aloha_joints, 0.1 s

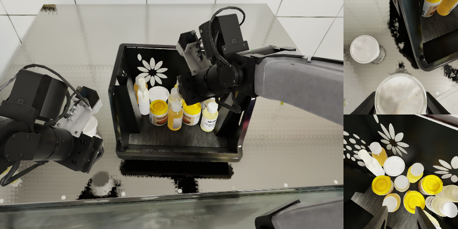R joints 17 76 51 -24 -2 -4, 345 -111 146, 61 24 -75, 37 -93 0, 39. L joints -23 55 35 -37 5 7, 227 128 102, 46 -27 -85, -51 -86 0, 64. Camera -74 3 556, 63 -12 -76, -12 -99 5
[-0.393, 0.961, 0.611, -0.652, 0.085, 0.126, 0.70, 0.297, 1.329, 0.897, -0.410, -0.043, -0.075, 0.42]

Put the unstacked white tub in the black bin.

[-0.573, 0.987, 0.793, -0.845, -0.046, -0.105, 0.25, 0.200, 1.281, 1.028, -0.584, -0.058, -0.083, 0.42]
